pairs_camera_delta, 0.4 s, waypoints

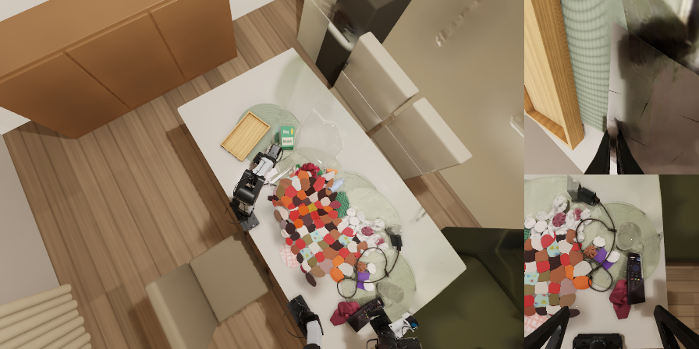R 487 575 898, 40 -5 92, 52 83 -19, 95. L -26 -84 1332, -36 -15 92, 69 62 37, 9. Camera 1313, 0 -21 -98

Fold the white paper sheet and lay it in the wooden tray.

L: position x=-5 y=-17 z=-13 rotation rx=+10.3 ry=-7.7 rz=-1.1 grip=-9
